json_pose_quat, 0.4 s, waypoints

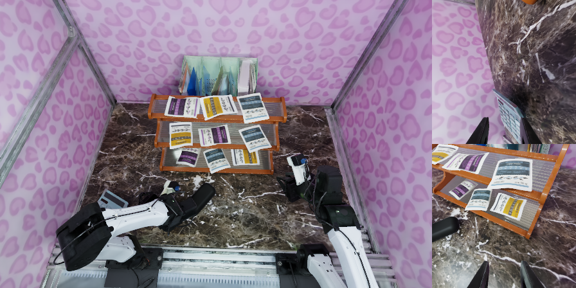R 250 -217 203, 67 47 -58, 49 -86 -14, 34. L 194 282 103, 58 65 -49, -26 -41 -87, 32. Camera -97 1 973, 52 2 -85, 4 -100 -1
{"right": {"position": [0.250, -0.217, 0.203], "rotation": [0.177, -0.866, -0.195, -0.424], "gripper": 0.034}, "left": {"position": [0.194, 0.282, 0.103], "rotation": [0.466, -0.817, 0.275, -0.198], "gripper": 0.032}}

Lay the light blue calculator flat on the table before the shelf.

{"right": {"position": [0.249, -0.216, 0.203], "rotation": [0.178, -0.866, -0.195, -0.424]}, "left": {"position": [0.154, 0.334, 0.096], "rotation": [0.505, -0.834, 0.193, -0.115]}}
